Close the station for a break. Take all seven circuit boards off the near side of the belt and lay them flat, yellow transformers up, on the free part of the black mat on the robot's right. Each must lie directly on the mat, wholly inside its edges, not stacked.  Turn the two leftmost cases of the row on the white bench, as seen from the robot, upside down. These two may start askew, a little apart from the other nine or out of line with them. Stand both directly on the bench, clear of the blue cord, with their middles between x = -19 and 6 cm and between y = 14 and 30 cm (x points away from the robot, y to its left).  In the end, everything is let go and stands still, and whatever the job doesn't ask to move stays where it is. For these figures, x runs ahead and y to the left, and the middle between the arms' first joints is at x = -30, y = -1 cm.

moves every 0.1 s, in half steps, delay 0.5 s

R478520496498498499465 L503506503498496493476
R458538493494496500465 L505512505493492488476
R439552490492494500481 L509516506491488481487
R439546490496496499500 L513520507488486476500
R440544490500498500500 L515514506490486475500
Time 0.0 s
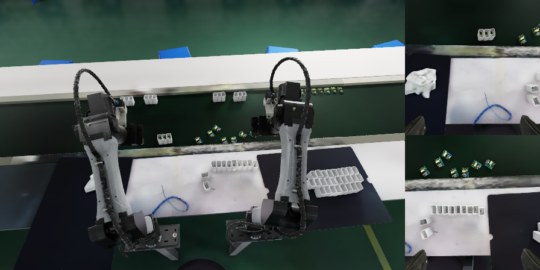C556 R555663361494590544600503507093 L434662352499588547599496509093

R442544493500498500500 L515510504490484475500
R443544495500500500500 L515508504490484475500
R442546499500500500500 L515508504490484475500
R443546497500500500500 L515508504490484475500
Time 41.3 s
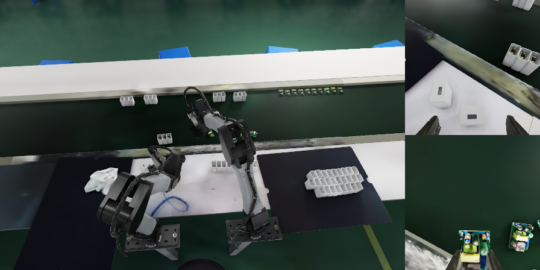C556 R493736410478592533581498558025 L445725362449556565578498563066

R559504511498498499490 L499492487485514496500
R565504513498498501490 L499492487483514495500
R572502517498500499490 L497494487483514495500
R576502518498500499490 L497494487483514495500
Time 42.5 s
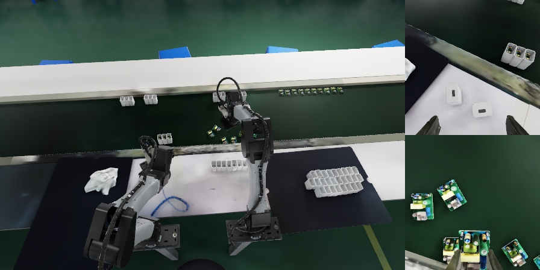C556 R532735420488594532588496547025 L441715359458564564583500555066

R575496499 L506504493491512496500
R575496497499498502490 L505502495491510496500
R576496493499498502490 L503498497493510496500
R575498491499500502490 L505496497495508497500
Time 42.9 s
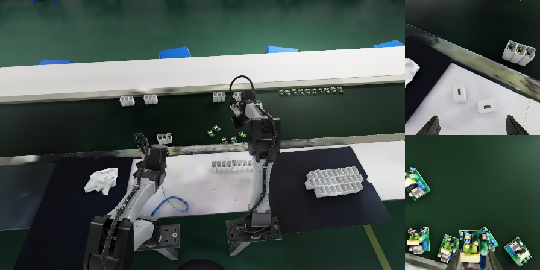C556 R547735421490594532590495543025 L440712357461567563585500552066

R573498488 L503496497495508497500
R574498486501500504490 L503498497495508495500
R572498484501500504490 L502496499495508495500
R573496482 L504498499495508495500
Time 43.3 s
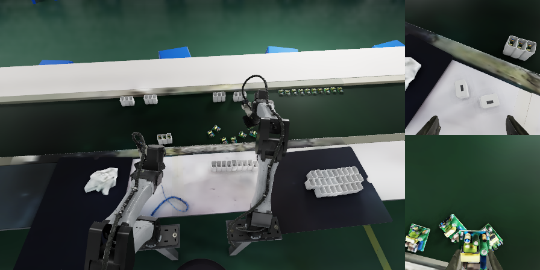C556 R561735421492594532592495539025 L439712355464570562587501550066

R571496482501498504490 L506498500495508495500
R571496482501498504490 L504498499495508495500
R570498477501498504490 L505496497497508495500
R569498475501498504490 L504496499497508495500
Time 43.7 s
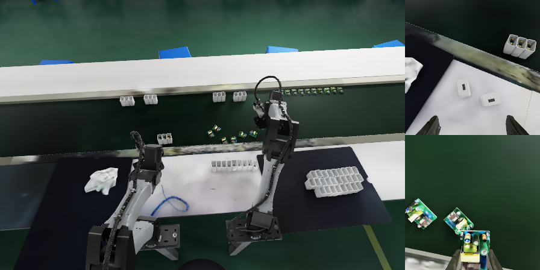C556 R576735419494595531594495535025 L438711355465571561588502548066

R566498470501500504490 L504496499497508495500
R566498470501500504490 L504498499495508497500
R564496467501498502490 L504498499497508497500
R566496468501498502490 L506496500497508495500
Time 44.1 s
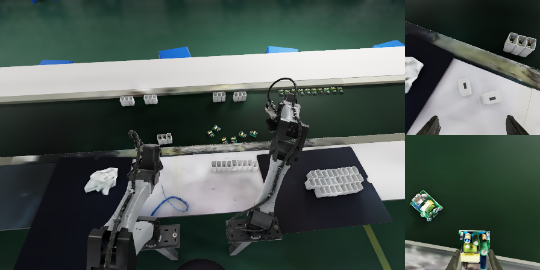C556 R590735415495595531595495531025 L438710354466572561588501547066

R565498464501498504490 L504496499497506495500
R564498463503500505490 L504496501497506495500
R563498459 L504496501497506495500
R559498456503500505490 L504498501497508495500
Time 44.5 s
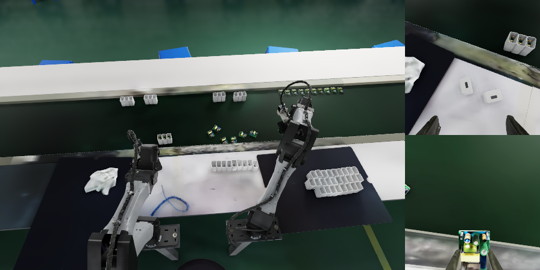C556 R604735410496595531596495526025 L437710353467573561589502546066

R559498458 L506496502497508495500
R557498455503500505490 L506496502497508495500
R555500455 L506496502497506495500
R554500452503500505490 L506496502499506496500
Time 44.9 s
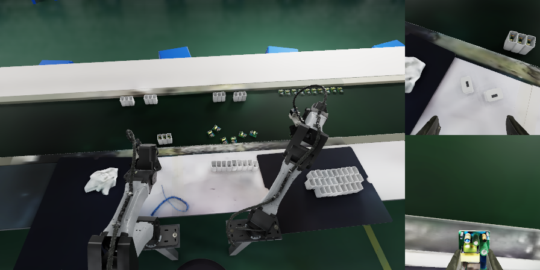C556 R617735403498595531597495522025 L437709353468573560589501545066

R552502452 L506496500499506496500
R551504449503500505490 L506496502499506496500
R543508454502498507490 L504498501497506495500
R536512458502498507490 L506498502497506495500
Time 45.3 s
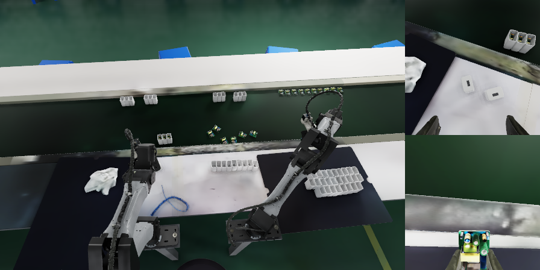C556 R629735395499595531598495518025 L436709352469574560590501544066

R516508477502496507490 L506498502497506495500
R507510483502494507490 L508498502499506496500
R506510487504494507490 L506498502499506496500
R503508490505494505490 L505498503499506496500
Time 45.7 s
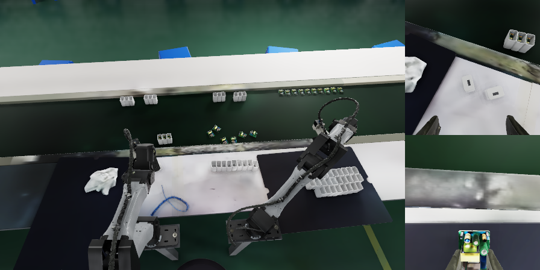C556 R640736386500595531599495514025 L436708352470574560590501544066

R500514492502496507490 L505498503499506496500
R500518494502498507490 L505498503499506496500
R496518499502496507490 L507498504499506496500
R493518502502496507490 L505498503
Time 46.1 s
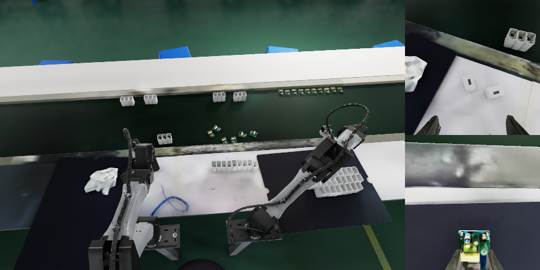C556 R646738380500596530599496512025 L436708351470575559590501543066

R493516504502496507490 L504498501
R494510507505496505490
R494512507505496505490 L499500498
R492514506504496507490
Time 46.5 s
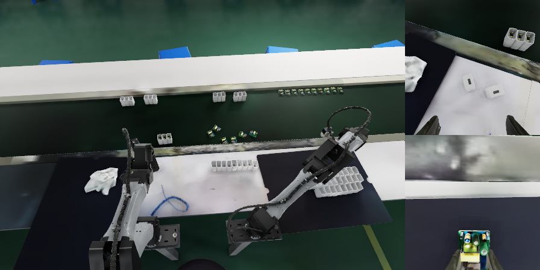C556 R647740378499596529599498511025 L436708351472575559591501542066

R493510504505496505490
R493506504505496505490
R493498504505496503490
R493498504505496505490
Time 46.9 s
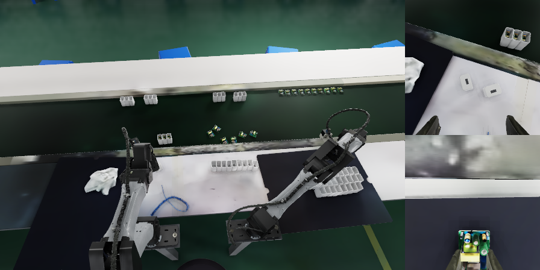C556 R647743378498596528599499511025 L436707352474576560591500540066

R493498504505496505524
R493498504505496503524
R495498505503496503521
R495500503
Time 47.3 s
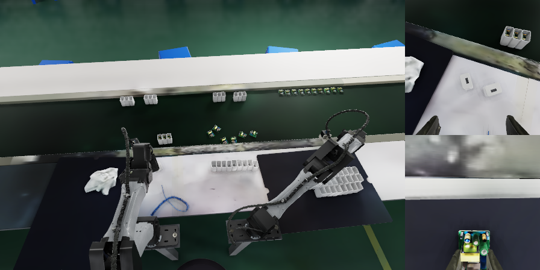C556 R647745378497596528599500511025 L436707351474576560592500540066

R496500501
hold
hold
hold
hold
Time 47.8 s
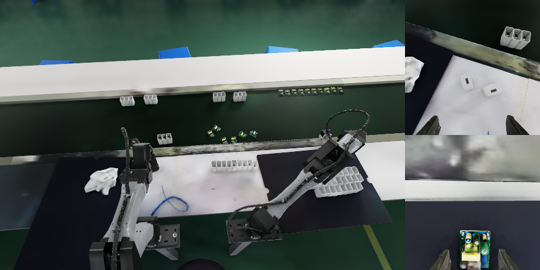C556 R647745379496595529599501513048 L436707351474576560591499540066

hold
R505458503504500493500
R511414507510500486500
R502382517513500481500
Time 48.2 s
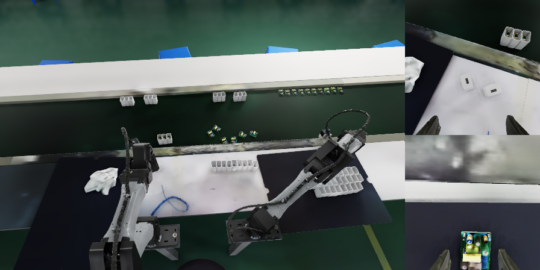C556 R647745379495595530599501514048 L436707351474576560591499540066

R491352525516500477500
R470366542516498479500
R452402558512498485500
R430448568506496493494
R426474569503496497494
R432476563503498497500
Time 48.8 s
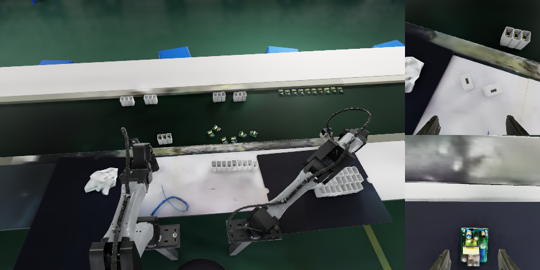C556 R647739379497595532599498514048 L436707351474576560591499540066

R439472558504500493500
R442468557504500491500
R440464556504500491500
R437460558506500491500
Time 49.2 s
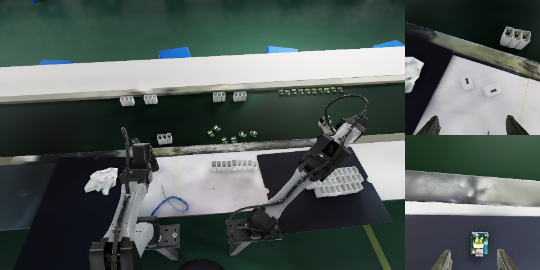C556 R640727387501593537598493517044 L436707351474576560591499540066

R436458555507500489500
R434458553507500489500
R432458552509500490500
R433456551509500490500
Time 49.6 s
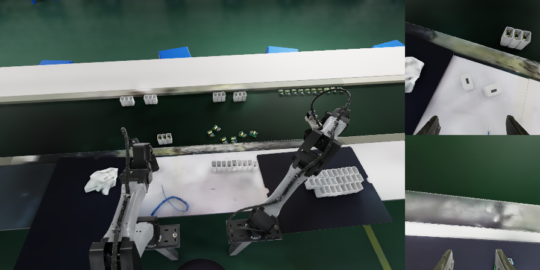C556 R628729397497593536598495521043 L436707351474576560591500540066

R431458548510502492500
R432458546510502492500
R430458546510502492500
R428456545511500490500
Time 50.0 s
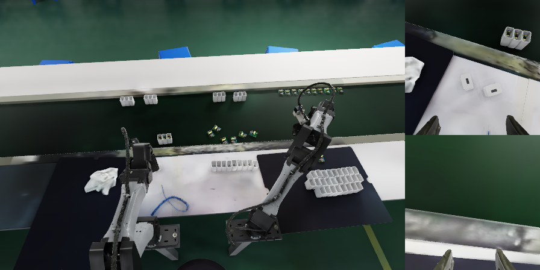C556 R616729405495594535597496525043 L436707351474576560591500540066

R425456542511500490500
R423456540510500492500
R424456538512500493500
R426456536512502493500
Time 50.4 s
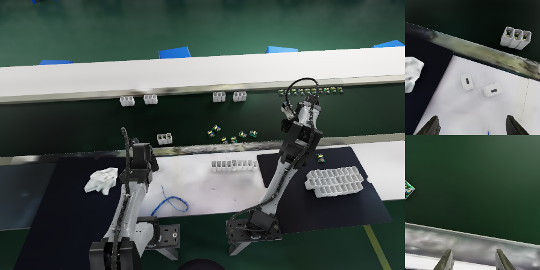C556 R603729412493593535596496529043 L436707351474576560591500540066

R425456534512502493500
R423454531514502493500
R422454529514502493500
R421454527514500495500
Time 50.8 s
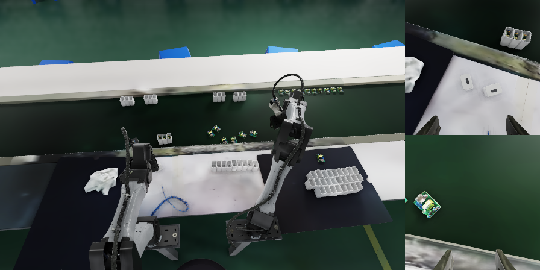C556 R590729417492593535594496533043 L436707351474576560591500540066

R420454529514500495500
R419454524514502495500
R418456522514502495500
R418456520516502496500
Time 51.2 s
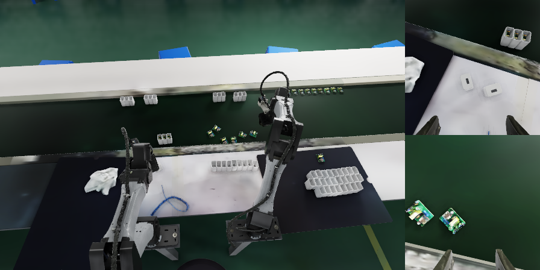C556 R576729421490593535593497536043 L436707351474576560591500540066

R419454518516502496500
R419454516516502496500
R417452515517502498500
R416452511517500498500
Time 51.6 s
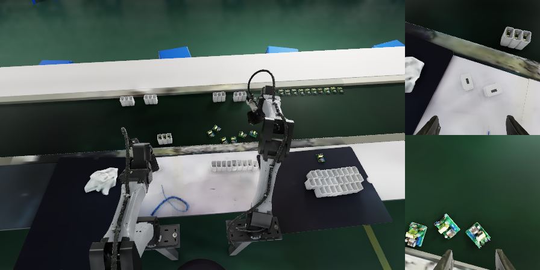C556 R562729423488593534592497539043 L436707351474576560591500541066

R417454509517500498500
R419458508517502498500
R420464506515502500500
R429484502511502499500
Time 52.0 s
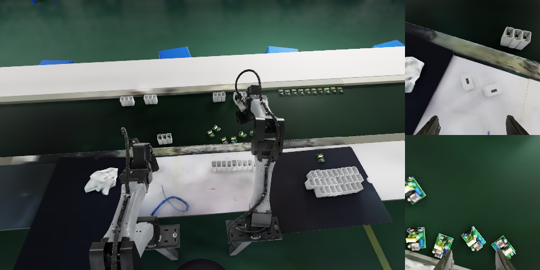C556 R548729424486593534591498542043 L436707351474576560591500541066

R438500500507504498500
R439510496505504497500
R434520493502504499500
R434528491501502498500
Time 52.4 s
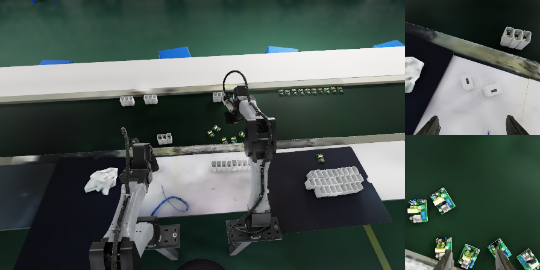C556 R533730423484593534589498546043 L436707351474576560591500541066

R437534489
R462528494
R474526497503506497500
R479526501503506497500
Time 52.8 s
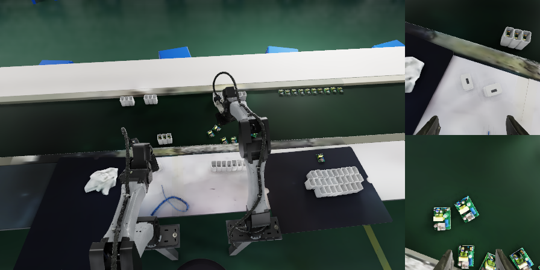C556 R522730422482592534588499547043 L436707351474576560591500541066

R485524502503506497500
R485530500502504494500
R487528501502504494500
R491522504503504495500
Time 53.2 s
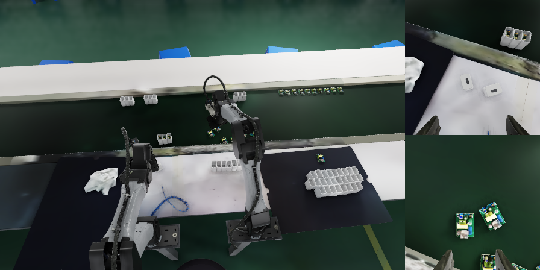C556 R512734420481593532587501549043 L436707351474576560591500541066

R494520507503504497500
R496516509503504497500
R495514511505504495500
R496512514505504495500
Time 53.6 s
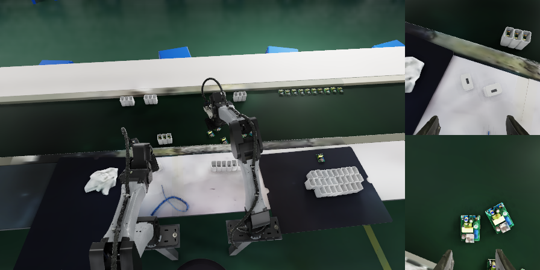C556 R510738419481594530587502549043 L436707351474576560591500541066

R496508515507504496500
R493502517507504496500
R493496517509504496500
R493492517509504496500
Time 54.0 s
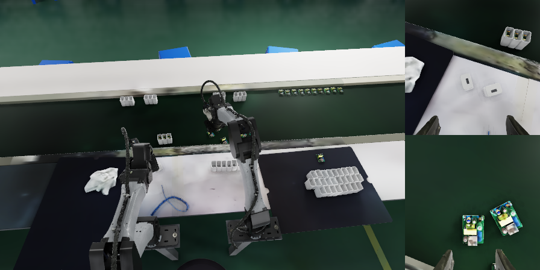C556 R510742418482595527587502549043 L436707351474576560591500541066

R494490515509504496500
R494490515509504496500
R494490515509504498500
R494490513509502498500
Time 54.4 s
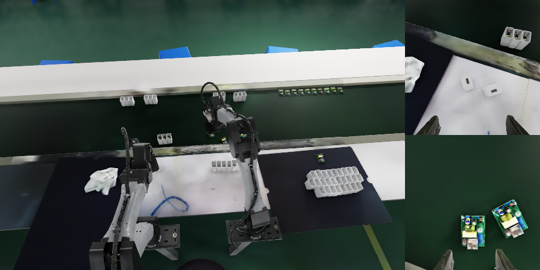C556 R510744417483595526588503548043 L436707351474576560591500541066

R497492512506502500500
R500492508
R501494504
R499496502
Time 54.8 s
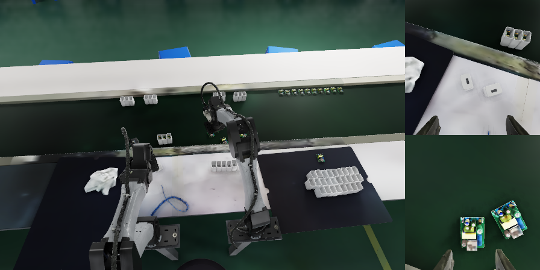C556 R510744418484595527588502548043 L436707351474576560591500541066

R500496500
R500496500
R500496500
R500496500
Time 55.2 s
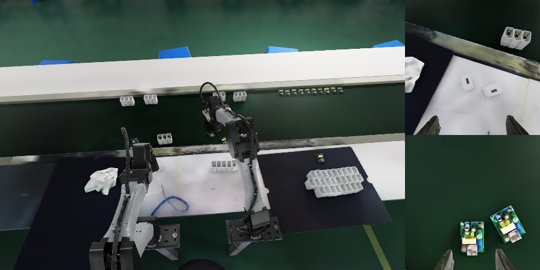C556 R509744419484594529588500547043 L436707351474576560591500541066

R500496500
R500496500
R500496500
hold
R500496500
R500496500
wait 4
R501508496
R502518494498498499500
R500520494
R502528494
R502534492495498497500
R503538490495498497500
R503544490492498498500
R503550490490498497500
R503550490490498497500
R503550490491498496500
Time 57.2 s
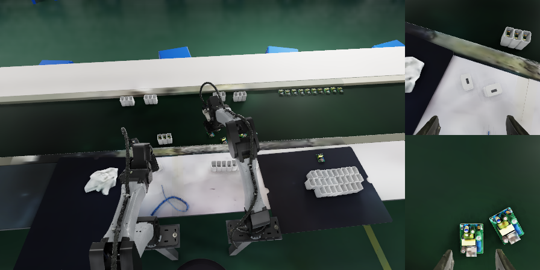C556 R509744420484594530588500547043 L436707351474576560591500541066

R503548488491498496500
R503544488490498497500
R503542488490498497500
R504538486490498497500
R504536486493498496500
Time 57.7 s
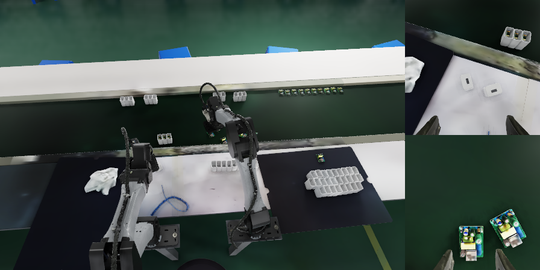C556 R509746420485594529588500547043 L436707351474576560591500541066

R504536486493498496500
R504536486492498498500
R504534486492498498500
R503526490494498498500
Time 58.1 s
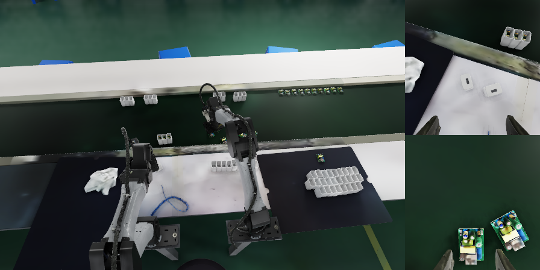C556 R509747420485594529588500547043 L436707351474576560591500541066

R502512494
hold
hold
hold
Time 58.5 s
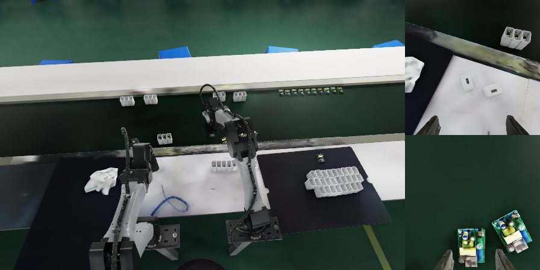C556 R509749420485595527588500547043 L436707351474576560591500541066

R501498498500500500460
R501498498500500500460
R501498498500500500475
R501498498500500500475
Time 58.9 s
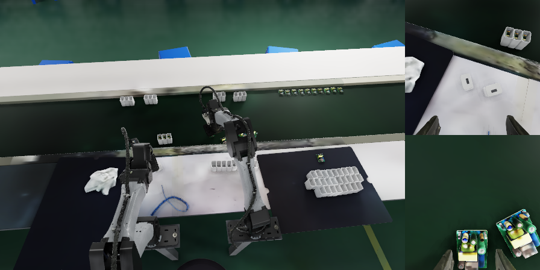C556 R509752419486596526588500548043 L436707351474576560591500541066

R501498498500500500475
R498456506508500502490
R496412515515500504490
R504376516521500506490
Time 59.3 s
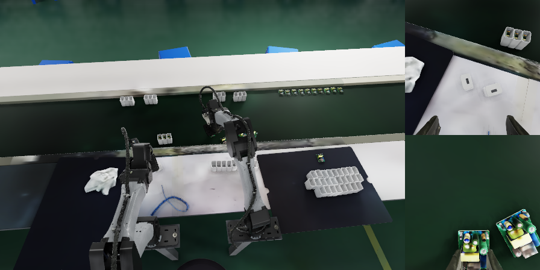C556 R509752419486596526588500548025 L436707351474576560591500541066

R513344520527498507490
R539360523526500505490
R562394523520502503490
R587442517510504501490
R596470511
R591474508502502499490
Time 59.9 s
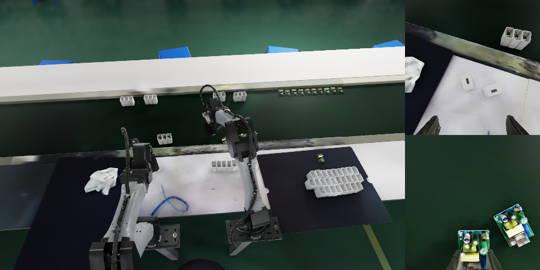C556 R509745418485595528588500548025 L436707351474576560591500541066

R583466507
R579462506506500500490
R580460503506500502490
R582458503508502502490
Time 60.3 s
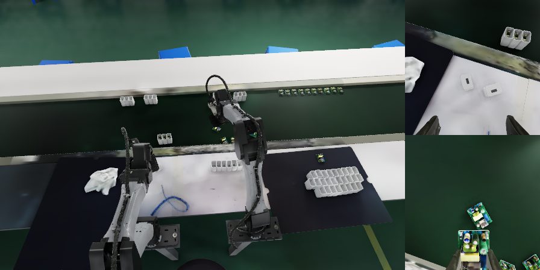C556 R519732422485592537588496547025 L436707351474576560591500541066

R584460502508502502490
R583462497506502502490
R582462497506502500490
R581462492506500500490
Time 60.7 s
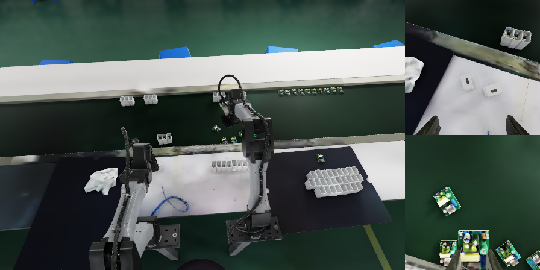C556 R533733422488593535589495544025 L436707351474576560591500541066

R581462490506500500490
R582462488506500502490
R582464487506502502490
R581464484506502502490
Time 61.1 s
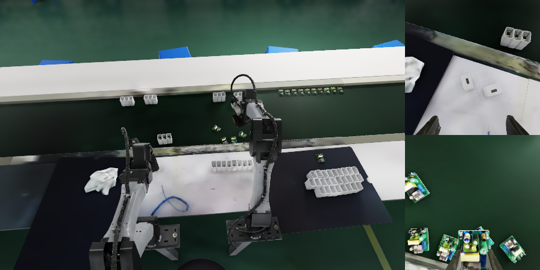C556 R548733422490593535591494541025 L436707351474576560591500541066

R579464482508502502490
R576464479508500502490
R576462477508500500490
R577462475508500500490
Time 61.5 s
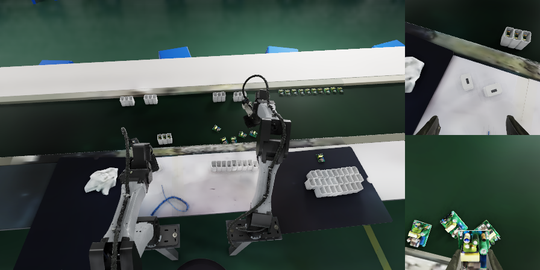C556 R562732420492594535592493539025 L436707351474576560591500541066

R576462472506502500490
R574464470506502500490
R575466468506502502490
R573466466506502502490
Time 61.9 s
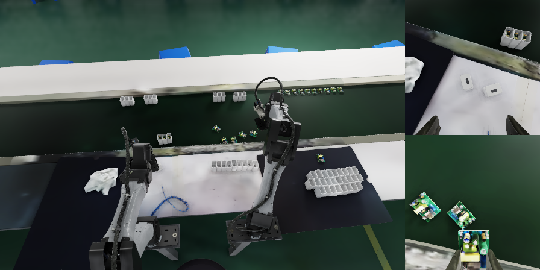C556 R576733416494594534593493536025 L436707351474576560591500541066

R572466463506502502490
R570466461508502500490
R569464458508502500490
R568464456508502500490
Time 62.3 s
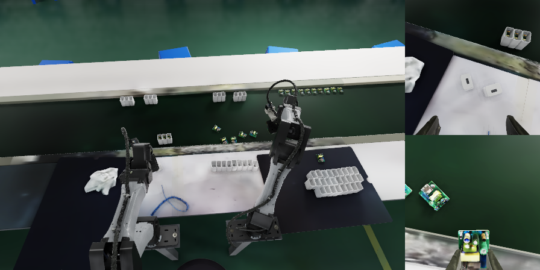C556 R589732411496594534594492533025 L436707351474576560591500541066

R567464458508502500490
R564466455508502500490
R562468452506502500490
R555480450505502503490
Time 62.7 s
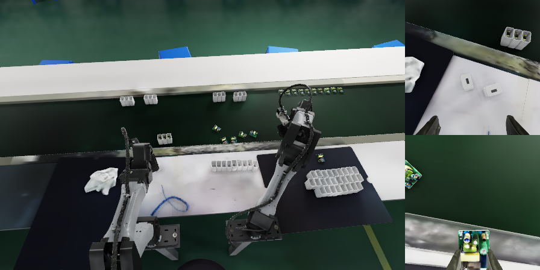C556 R601733404497594533595493530025 L436707351474576560591500541066

R551492449503502505490
R540506451500500506490
R534520449497500510490
R531524452497500510490
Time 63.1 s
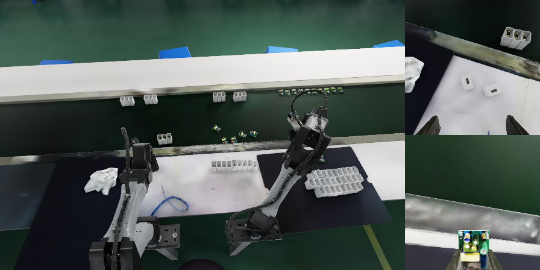C556 R613732396499594533596492527025 L436707351474576560591500541066

R529526452499502510490
R516524465499500510490
R512524472499500510490
R508524477499500510490
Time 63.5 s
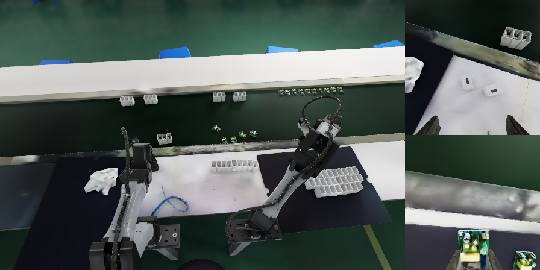C556 R623733388500594533597492524025 L436707351474576560591500541066

R505522483499500510490
R504526485499502512490
R501526490499502512490
R497524495499502510490
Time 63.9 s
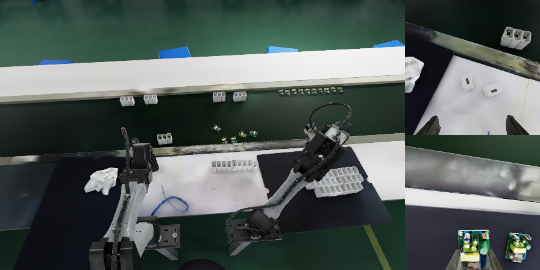C556 R629735381499595532597493522025 L436707351474576560591500541066

R500520500500500508490
R501516502502500507490
R501514502502500507490
R503514503502502507490
